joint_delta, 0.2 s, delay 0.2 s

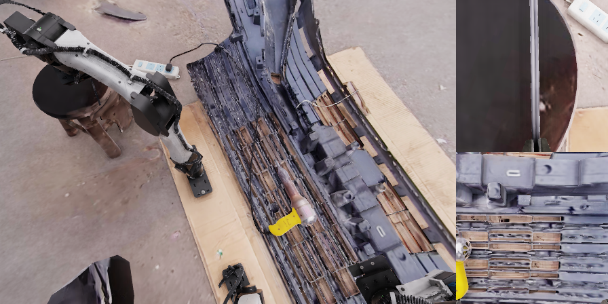R joints -12 76 99 -85 -7 -12, 272 -263 331, 48 2 -88, 3 -100 0, 94. L joints 130 96 113 -84 18 33, -191 529 315, -1 49 -87, 100 7 3, 4. Camera 7 -81 888, 15 35 -92, 92 -38 0

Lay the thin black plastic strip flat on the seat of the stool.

R525487474508512519500 L514616614502468478496
